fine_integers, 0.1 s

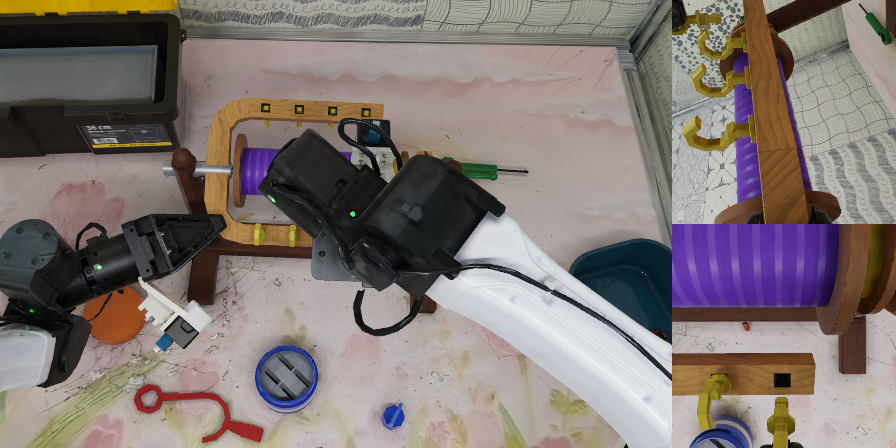R 263 -69 237, 41 -3 -91, -4 -100 1, 5. L 309 96 181, 40 -92 2, 36 13 -92, 18. Camera -3 -11 843, 43 -4 -90, -1 -100 4
26270,-6908,23696,30503,-593,6602,466,30873,9610,18130,-142,18738,-17657,1786

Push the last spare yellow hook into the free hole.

26563,-7090,22834,30508,-539,6696,0,30873,9610,18130,-146,18749,-17660,0
